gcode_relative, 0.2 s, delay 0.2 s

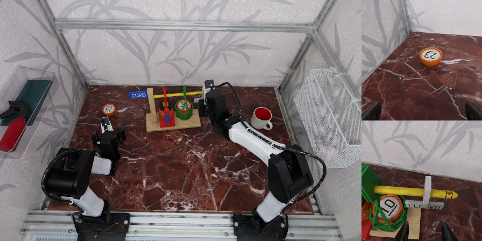R 461 -97 224, 88 15 -44, 19 -98 5, 39. L 380 348 96, 87 39 -30, 37 -92 -11, 96. Camera -146 6 945, 57 0 -82, 2 -100 1

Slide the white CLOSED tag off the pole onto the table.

T1 G91 G1 X0.3 Y0.1 Z-0.5 A0.3 B0.0 C-0.1 S40.3
T2 G91 G1 X0.0 Y0.0 Z0.0 A0.0 B0.0 C0.0 S95.8
